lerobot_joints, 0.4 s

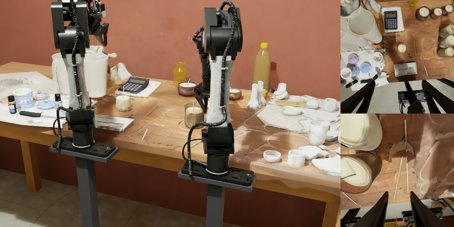R joints 21 92 65 -62 4 30, 265 -128 91, 5 -5 -100, -15 -99 5, 44. L joints 31 74 92 -84 17 32, 244 309 300, 48 -5 -87, -8 -100 1, 94. Camera -957 -442 602, 86 33 -38, 36 -93 0
{"right_j1.pos": 21.4, "right_j2.pos": 91.8, "right_j3.pos": 65.4, "right_j4.pos": -62.1, "right_j5.pos": 3.8, "right_j6.pos": 29.9, "right_grip.pos": 46, "left_j1.pos": 30.6, "left_j2.pos": 73.6, "left_j3.pos": 92.4, "left_j4.pos": -84.5, "left_j5.pos": 16.6, "left_j6.pos": 31.6, "left_grip.pos": 100}

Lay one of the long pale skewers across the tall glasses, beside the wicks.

{"right_j1.pos": 17.3, "right_j2.pos": 83.5, "right_j3.pos": 55.4, "right_j4.pos": -57.1, "right_j5.pos": 1.9, "right_j6.pos": 21.0, "right_grip.pos": 53, "left_j1.pos": 30.6, "left_j2.pos": 73.6, "left_j3.pos": 92.4, "left_j4.pos": -84.5, "left_j5.pos": 16.6, "left_j6.pos": 31.6, "left_grip.pos": 100}
